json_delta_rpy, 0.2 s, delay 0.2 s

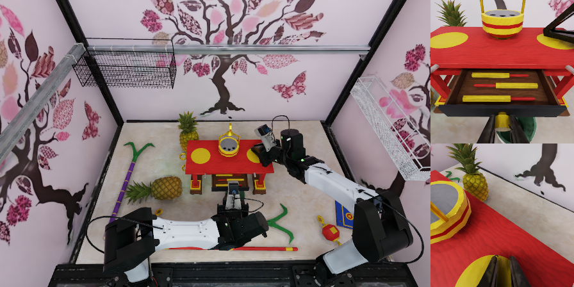R 418 -102 194, 66 57 -49, 65 -76 0, 16. L 242 2 157, 95 1 -31, 1 -100 1, 17. Camera -118 65 880, 63 -1 -77, -1 -100 0

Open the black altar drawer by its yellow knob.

{"right": {"position": {"x": 0.4, "y": -0.1, "z": -0.2}, "grip": 0.17}, "left": {"position": {"x": -4.1, "y": -0.6, "z": 0.5}, "rotation": {"roll": 0.0, "pitch": 0.0, "yaw": -0.1}, "grip": 0.12}}
